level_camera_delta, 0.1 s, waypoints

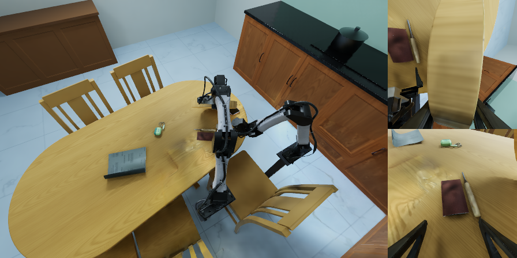R 164 963 580, -79 58 18, 21 0 98, 91. L 140 776 693, 4 87 48, 2 -49 87, 52. Camera 1007, 0 84 55, 100 0 0

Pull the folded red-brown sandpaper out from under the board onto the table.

R494512498500502499501 L495483512508495503496
